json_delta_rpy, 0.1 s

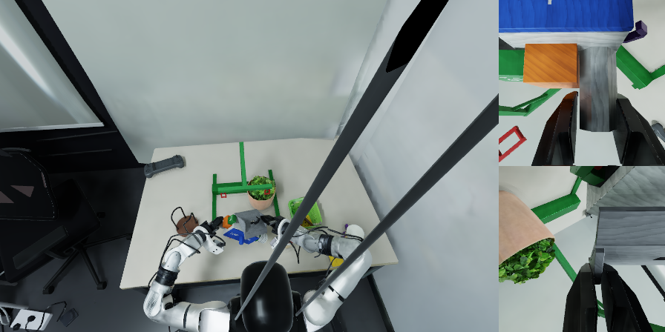R 337 -31 199, 63 67 -39, -40 71 58, 5. L 324 143 214, 74 -50 -46, -4 64 -77, 24. Camera -59 41 1023, 62 -3 -78, -6 -100 -1

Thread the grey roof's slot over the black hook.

{"right": {"position": {"x": -3.4, "y": -0.6, "z": -0.6}, "rotation": {"roll": -0.3, "pitch": 2.4, "yaw": -2.9}, "grip": 0.00}, "left": {"grip": 0.00}}
